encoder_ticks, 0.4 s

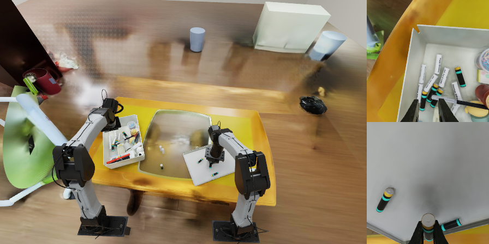R joints 13 112 80 -64 -6 24, 322 -216 44, -12 8 -99, -20 -98 -5, 13. L joints 0 114 101 -56 -22 -23, 463 378 145, 33 38 -87, 49 -85 -18, 25. Camera -54 -48 887, 62 0 -79, 3 -100 2
2197,3320,2961,1320,1979,2325,13,2053,3350,3200,1413,1799,1789,25

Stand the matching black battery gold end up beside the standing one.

2297,3019,2686,1627,1960,2219,0,2053,3350,3200,1413,1799,1789,24
